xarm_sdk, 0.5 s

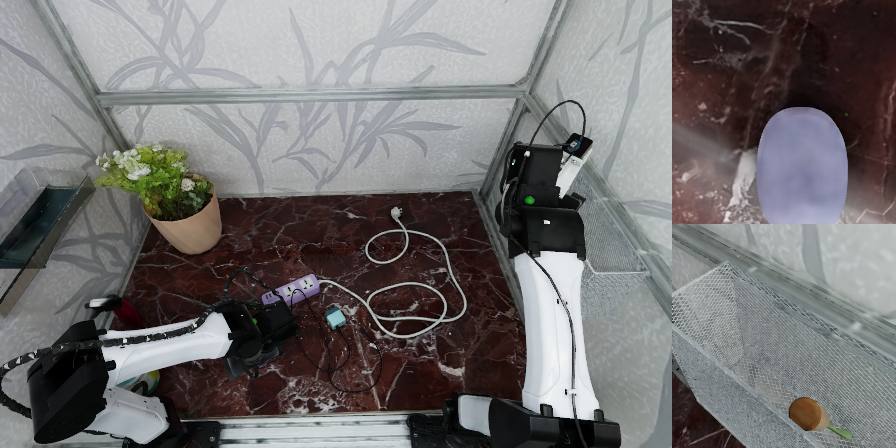R 300 -449 435, 58 -71 -39, -77 -64 3, 55. L 161 141 63, 23 14 -96, 45 -89 -2, 78. Camera -151 -55 896, 65 0 -76, -2 -100 -1
right.set_servo_cartesian([299.8, -448.9, 435.5, 176.1, -66.9, -46.5])
right.set_gripper_position(505)
left.set_servo_cartesian([160.9, 140.9, 63.4, -178.8, -15.3, 26.4])
left.set_gripper_position(720)

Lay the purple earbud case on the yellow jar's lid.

right.set_servo_cartesian([299.9, -449.0, 435.4, 176.2, -66.9, -46.6])
right.set_gripper_position(512)
left.set_servo_cartesian([179.0, 142.7, 17.9, -180.1, -16.1, 26.0])
left.set_gripper_position(719)
